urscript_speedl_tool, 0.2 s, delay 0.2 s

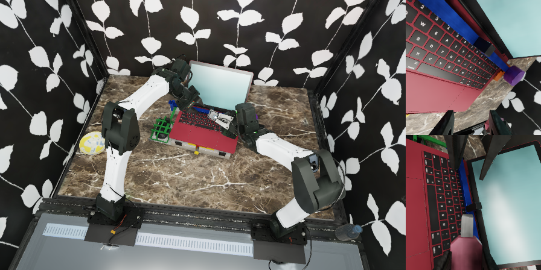R 95 754 560, -42 55 72, 41 -60 69, 29. L -3 753 621, 60 80 7, 70 -56 45, 35. Camera 909, 1 84 54, 100 -2 0

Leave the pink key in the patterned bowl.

speedl(in_tool([0.033, -0.009, 0.013, 0.05, 0.01, 0.05]), a=5) # right
rq_move(255) # right
speedl(in_tool([-0.007, 0.003, -0.005, -0.04, -0.09, -0.11]), a=5) # left
rq_move(165) # left
